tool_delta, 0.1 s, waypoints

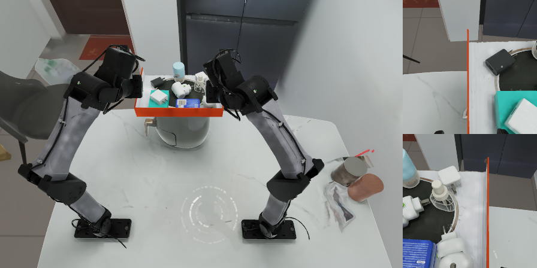R 69 533 538, -6 62 79, 100 2 6, 41. L -216 541 559, -1 63 78, 100 1 0, 42. Camera 954, 2 83 56, 100 -2 0

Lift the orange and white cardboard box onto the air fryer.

R498513490495498502501 L499496492502498499501
